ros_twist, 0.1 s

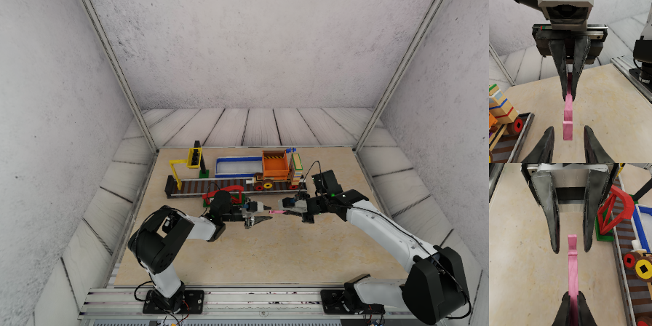R 253 -89 177, 16 74 -66, 96 3 26, 7. L 252 -29 169, 4 -100 -7, -97 -3 -26, 30. Camera -125 54 880, 66 1 -75, 0 -100 -1

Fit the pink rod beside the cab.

right_twist: {linear: {x: 0.000, y: 0.000, z: 0.000}, angular: {x: 0.00, y: 0.00, z: 0.00}}
right_gripper: {position: 0.000}
left_twist: {linear: {x: -0.001, y: 0.002, z: 0.003}, angular: {x: 0.00, y: 0.00, z: 0.00}}
left_gripper: {position: 0.029}
